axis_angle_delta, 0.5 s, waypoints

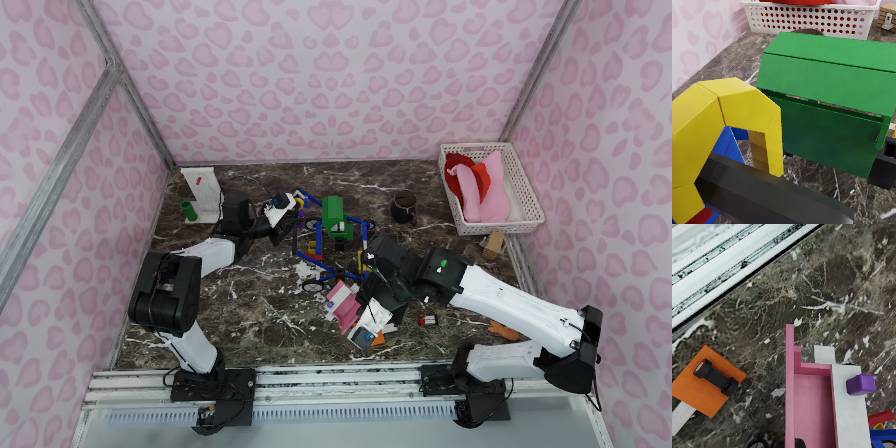R 102 -50 223, 0 50 -87, 52 74 42, 4. L 396 102 158, 45 -84 -31, -89 -45 -8, 15. Camera -178 11 986, 55 -1 -83, -2 -100 0

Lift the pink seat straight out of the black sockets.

right position: 0.0 0.0 0.0; gripper: 0.0
left position: -0.1 0.2 -1.0; rotation: 0.16 -0.90 -0.40 0.6; gripper: 0.0
